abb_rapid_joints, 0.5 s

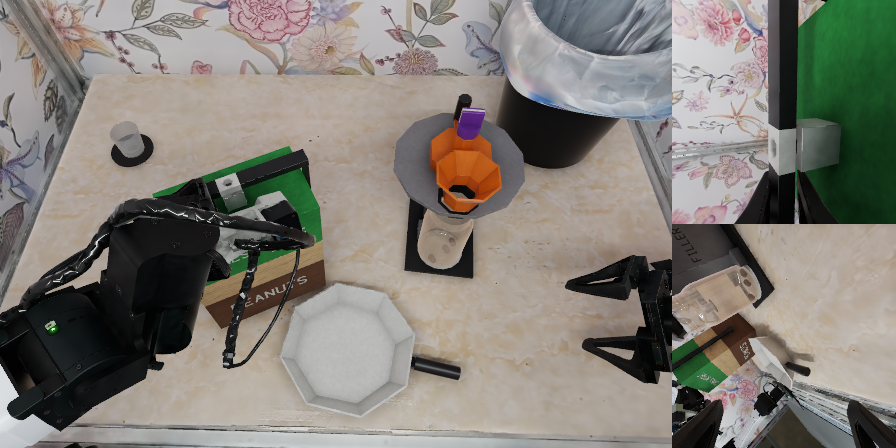R joints -35 85 52 -75 -49 4, 217 -302 121, 28 73 -62, -61 -37 -70, 92. L joints -46 61 52 -21 -45 60, 296 169 272, 94 7 -34, -33 -16 -93, 20. Camera 3 -1 710, 51 3 -86, 3 -100 -2
T_ROB_R: MoveAbsJ [-35.2,84.8,51.8,-74.7,-48.9,3.8], vmax, fine, tool0;
T_ROB_R: g_MoveTo 92.3;
T_ROB_L: MoveAbsJ [-45.5,60.9,52.1,-21.5,-45.1,59.7], vmax, fine, tool0;
T_ROB_L: g_MoveTo 20.3;

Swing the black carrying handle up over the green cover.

T_ROB_R: g_MoveTo 93.1;
T_ROB_L: MoveAbsJ [-45.3,61.0,53.0,-22.0,-44.7,60.3], vmax, fine, tool0;
T_ROB_L: g_MoveTo 27.8;
